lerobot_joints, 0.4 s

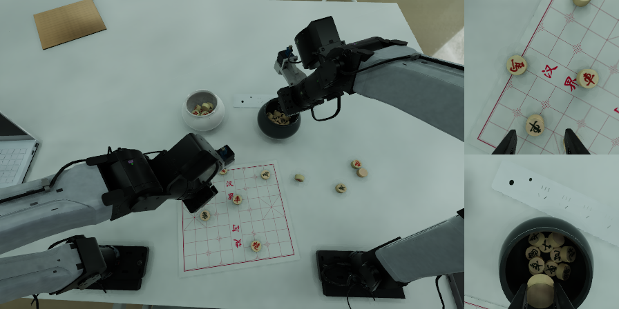R joints 22 104 81 -43 -3 -1, 397 -139 118, 34 21 -92, 41 -91 -5, 25. L joints -53 80 47 -36 0 -2, 179 67 76, 21 -29 -94, -79 -61 1, 45. Camera 58 -3 561, 40 1 -92, 2 -100 -1
{"right_j1.pos": 22.2, "right_j2.pos": 104.5, "right_j3.pos": 81.1, "right_j4.pos": -43.3, "right_j5.pos": -3.3, "right_j6.pos": -1.2, "right_grip.pos": 26, "left_j1.pos": -53.3, "left_j2.pos": 80.4, "left_j3.pos": 47.2, "left_j4.pos": -35.9, "left_j5.pos": 0.2, "left_j6.pos": -1.8, "left_grip.pos": 48}

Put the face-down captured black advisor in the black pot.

{"right_j1.pos": 22.6, "right_j2.pos": 107.1, "right_j3.pos": 84.1, "right_j4.pos": -40.4, "right_j5.pos": -0.5, "right_j6.pos": -0.8, "right_grip.pos": 14, "left_j1.pos": -52.7, "left_j2.pos": 81.8, "left_j3.pos": 44.6, "left_j4.pos": -32.8, "left_j5.pos": 0.1, "left_j6.pos": -0.6, "left_grip.pos": 48}
